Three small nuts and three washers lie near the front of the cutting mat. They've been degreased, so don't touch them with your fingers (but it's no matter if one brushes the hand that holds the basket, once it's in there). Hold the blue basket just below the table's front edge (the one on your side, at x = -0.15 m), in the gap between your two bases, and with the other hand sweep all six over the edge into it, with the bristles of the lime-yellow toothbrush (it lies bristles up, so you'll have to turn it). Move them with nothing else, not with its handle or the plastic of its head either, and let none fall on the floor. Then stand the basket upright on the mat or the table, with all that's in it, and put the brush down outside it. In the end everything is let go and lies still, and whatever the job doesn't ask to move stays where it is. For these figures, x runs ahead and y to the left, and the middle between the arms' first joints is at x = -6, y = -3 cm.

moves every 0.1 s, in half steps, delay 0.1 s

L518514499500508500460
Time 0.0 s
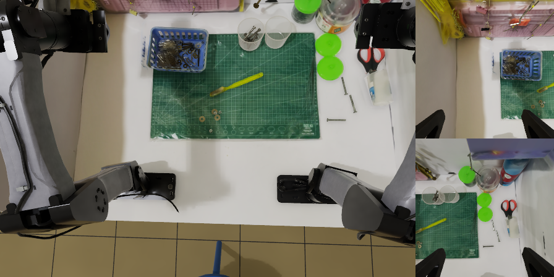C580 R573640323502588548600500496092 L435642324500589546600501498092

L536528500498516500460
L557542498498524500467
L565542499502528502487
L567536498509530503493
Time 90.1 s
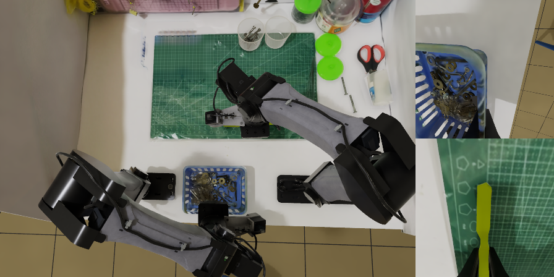C580 R519711294501600503495497600013 L496707239500595531500531405003

R502500500500500500524 L502500498500500500529
R500498500500500500518 L500500498500500500520
R491492508 L494498503
R491492508 L492498503
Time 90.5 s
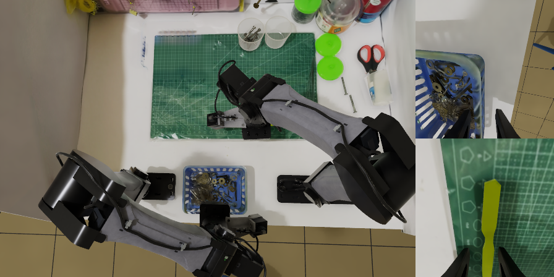C580 R521712293502600502495498600035 L497707238502595530500530405031

R491492508 L492498503
R491492508 L492498503
R491492508 L492498503
R493472505 L493480497
R494452503 L492460491
R498432498 L495436485
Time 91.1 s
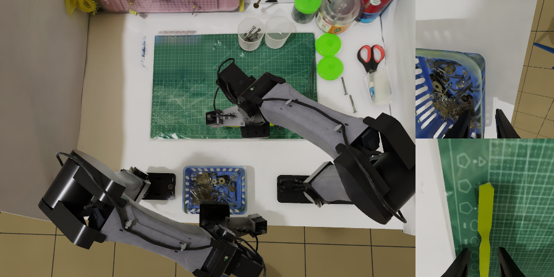C580 R519709294501600503495497600035 L496707239500595531499531405031

R503416495 L502416475
R508418488 L499408474
R513424483 L492408477
R515452481495500495500 L485430486501494504500
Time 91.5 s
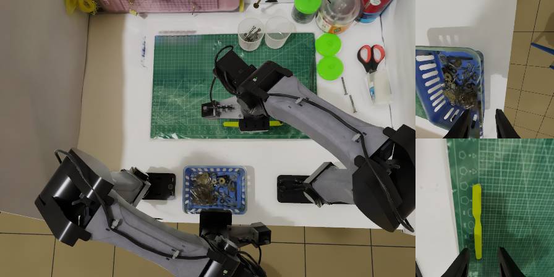C580 R518696296499600505495495600035 L498695234503595530498531405031

R515476481495500495500 L484450493501494506500
R513492483495500495500 L483466497501494506500
R508494488 L487474496
R505494491 L493480495
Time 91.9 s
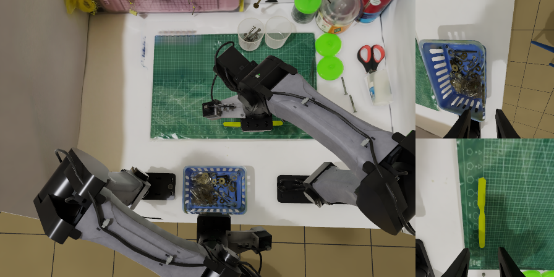C580 R519694294501600503495497600035 L497690233501595532499532405031

R503494493 L497484494
R501494496 L499486494
R500494498 L499486492
R498496500 L501486492
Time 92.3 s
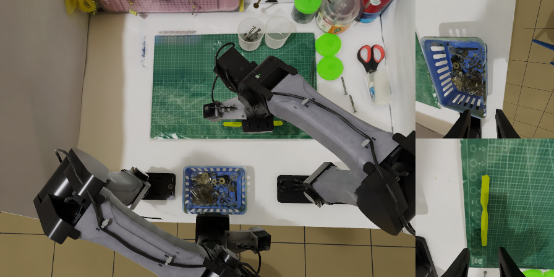C580 R520694293502600502495498600035 L496690234500595532499532405031

L501488494
L499492496
L498496498
hold
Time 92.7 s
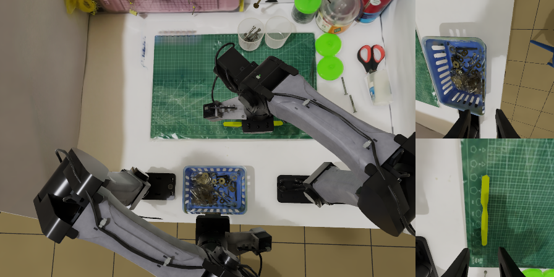C580 R520693293502600502495498600035 L496688233500595531500531405031

hold
hold
hold
hold
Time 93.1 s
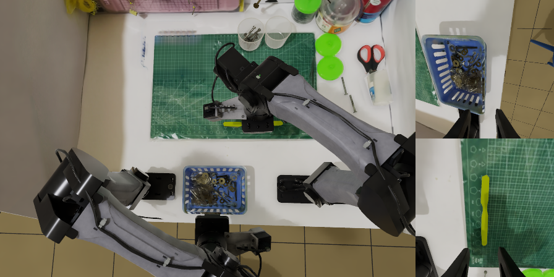C580 R520693293502600502495498600035 L496688233500595531500531405031

hold
hold
hold
hold
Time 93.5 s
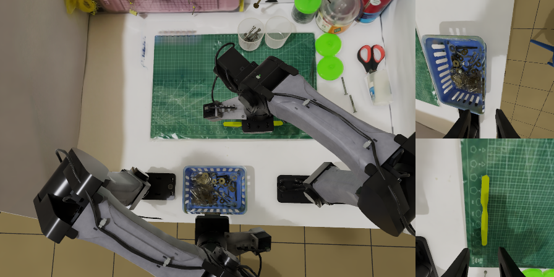C580 R520693293502600502495498600035 L496688233500595531500531405031

hold
hold
hold
hold
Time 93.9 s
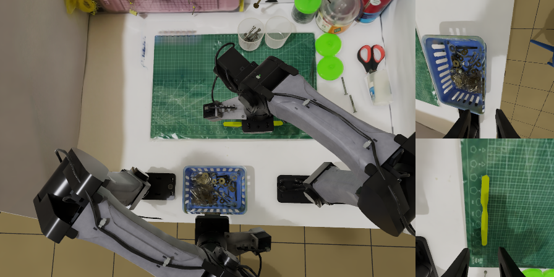C580 R520693293502600502495498600035 L496688233500595531500531405031

hold
hold
hold
hold
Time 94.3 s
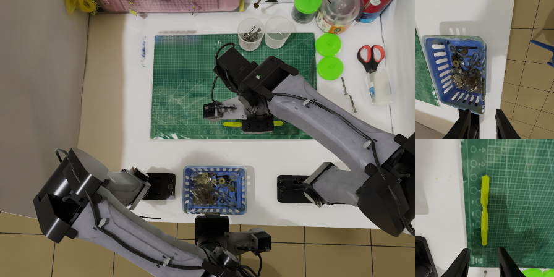C580 R520693293502600502495498600035 L496688233500595531500531405031

done
